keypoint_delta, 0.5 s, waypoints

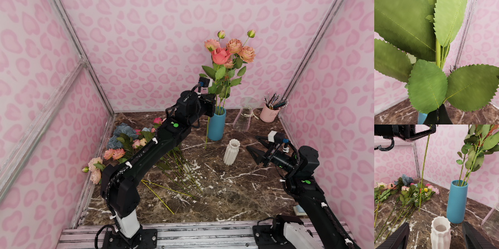R 268 604 392, -72 6 70, 70 1 72, 70. L 102 474 538, 62 8 78, 78 -9 -62, 1. Camera 876, -1 77 63, 100 1 0

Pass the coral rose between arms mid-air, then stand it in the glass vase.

R467453530506487504490487491 L502477491531466462544464462
